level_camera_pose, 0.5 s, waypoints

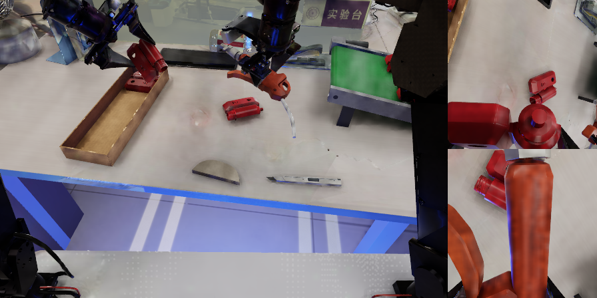R 81 349 535, -5 98 21, 67 -12 74, 53. L -192 329 609, 61 73 31, 74 -66 9, 68. Camera 491, -2 73 69, 100 2 0
R520587384495598521567488574053 L452582402561573531574434509068

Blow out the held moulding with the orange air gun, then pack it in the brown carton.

R517592374498600505506496600012 L440592407554582522550448569028
